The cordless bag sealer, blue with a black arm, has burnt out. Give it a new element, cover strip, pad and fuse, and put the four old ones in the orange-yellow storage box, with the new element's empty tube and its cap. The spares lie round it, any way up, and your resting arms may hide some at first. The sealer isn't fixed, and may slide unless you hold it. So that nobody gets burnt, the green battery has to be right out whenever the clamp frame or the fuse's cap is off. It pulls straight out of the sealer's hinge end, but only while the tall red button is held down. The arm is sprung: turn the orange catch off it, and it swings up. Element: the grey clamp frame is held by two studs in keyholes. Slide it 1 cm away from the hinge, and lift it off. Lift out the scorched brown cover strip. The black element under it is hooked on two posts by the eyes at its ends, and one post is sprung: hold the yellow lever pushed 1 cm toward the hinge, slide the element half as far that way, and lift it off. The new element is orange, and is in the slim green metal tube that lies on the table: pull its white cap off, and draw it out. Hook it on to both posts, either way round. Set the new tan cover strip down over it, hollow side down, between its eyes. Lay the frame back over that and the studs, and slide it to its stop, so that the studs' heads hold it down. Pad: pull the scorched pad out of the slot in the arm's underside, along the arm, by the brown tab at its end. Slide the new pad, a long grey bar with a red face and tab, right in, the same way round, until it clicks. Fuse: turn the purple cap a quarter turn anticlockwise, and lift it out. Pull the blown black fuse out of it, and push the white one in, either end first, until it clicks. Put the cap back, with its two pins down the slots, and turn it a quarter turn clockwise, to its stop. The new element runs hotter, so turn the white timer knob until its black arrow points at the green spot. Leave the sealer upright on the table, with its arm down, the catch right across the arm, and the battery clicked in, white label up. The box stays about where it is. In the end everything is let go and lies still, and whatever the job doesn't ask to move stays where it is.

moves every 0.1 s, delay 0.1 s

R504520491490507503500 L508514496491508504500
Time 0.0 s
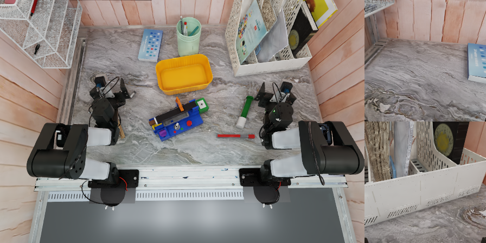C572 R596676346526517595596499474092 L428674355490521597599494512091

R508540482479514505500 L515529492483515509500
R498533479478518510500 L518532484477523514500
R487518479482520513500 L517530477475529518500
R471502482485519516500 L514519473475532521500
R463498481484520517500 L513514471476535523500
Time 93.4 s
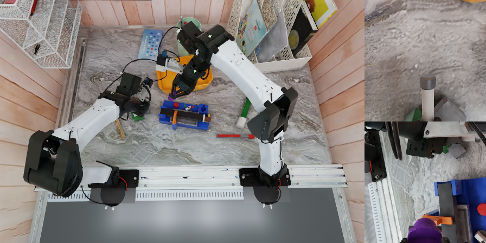C572 R493651327444576467523552582028 L460690329515592537586507449011

R500502500 L499451491533503501490
R501502501 L500448496535500500490
R500502501 L502445498536498499490
R500502500 L513445502536497496490
R500502500 L523446504535495492490
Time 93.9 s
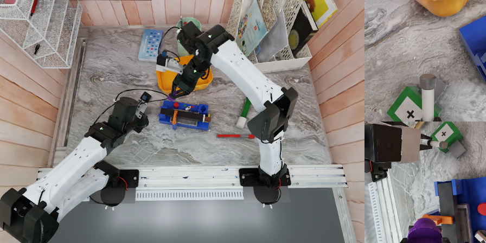C572 R493651327444576467523553582028 L463678321518574565582525448011

R500502501 L539460501529499492490
R500502501 L548471497523501492490
R500502500 L547473500518501493490
L542470506515499492490
L527466513513495491490
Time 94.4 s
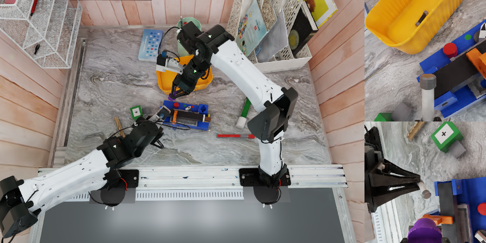C572 R493651327444576467523553582028 L480678314526564572574535442011

L518458517512494488490
L513455518511494487490
L511459515509495489490
L509466513508496491490
L507469511507497492490
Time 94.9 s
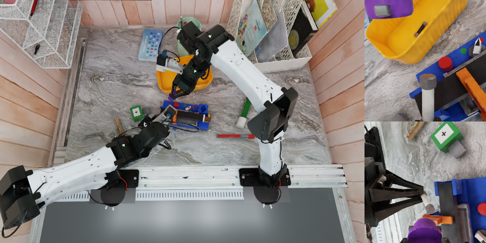C572 R493651327444576467523553582028 L483674317525560576577535446011

L506472510507497492490
L506472510507497492490
L506472510507497492490
L506472510507497492490
L506474509506498493490
L504481506505498494490
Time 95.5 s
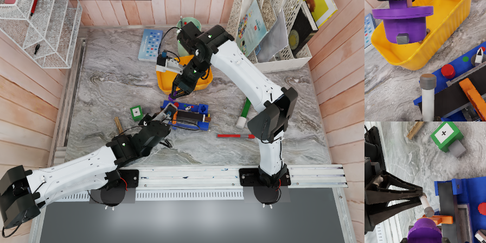C572 R493652327444576467523553582028 L485670318527557578579534449011

L501489503503499497490
L500496501
hold
hold
hold
